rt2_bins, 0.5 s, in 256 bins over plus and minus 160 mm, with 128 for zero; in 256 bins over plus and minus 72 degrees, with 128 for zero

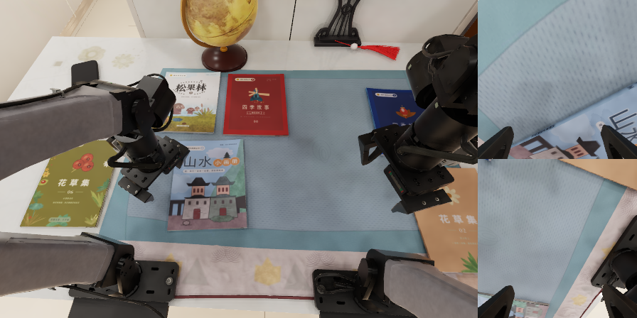R 161 -235 137, 1 1 -100, -95 -33 -1, 92. L 200 188 36, 2 2 -100, 86 -50 1, 92. Camera -45 -5 545, 51 5 -86, 5 -100 -2

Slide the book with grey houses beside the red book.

0 130 121 130 128 128 121 0 136 133 128 130 128 45 0
